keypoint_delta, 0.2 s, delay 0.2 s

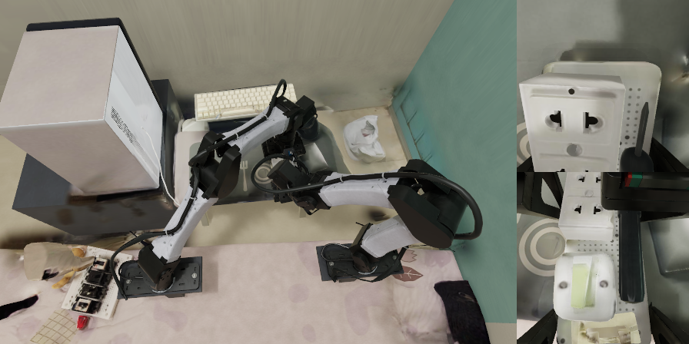R 80 828 448, -9 79 61, 98 -4 20, 80. L 59 839 556, -2 99 11, 98 -1 20, 81. Camera 869, -2 86 51, 100 2 0

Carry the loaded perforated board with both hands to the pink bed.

R498490500505493509492493506 L496477500493497512505497516
